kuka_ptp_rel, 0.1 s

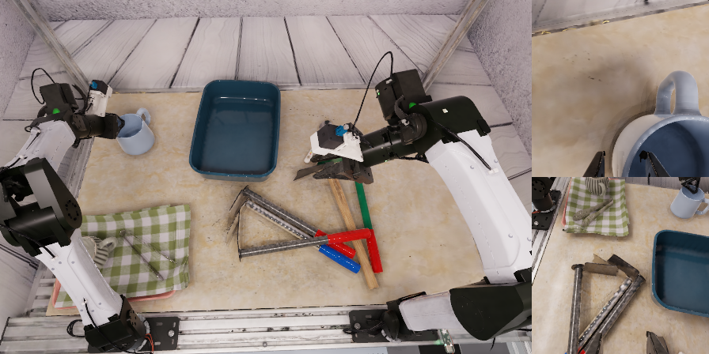R joints 13 90 96 -78 -48 -75, 279 -113 287, 3 78 -63, 99 5 10, 31. L joints 18 129 102 -25 22 24, 563 423 80, 65 -18 -74, -24 -97 2, 32. Camera 0 5 796, 46 -2 -89, -3 -100 1

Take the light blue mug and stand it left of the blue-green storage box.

R: GRIP(31.6)
L: PTP_REL {A1 -0.07, A2 -0.53, A3 1.43, A4 -1.98, A5 -0.22, A6 0.12}
L: GRIP(31.7)
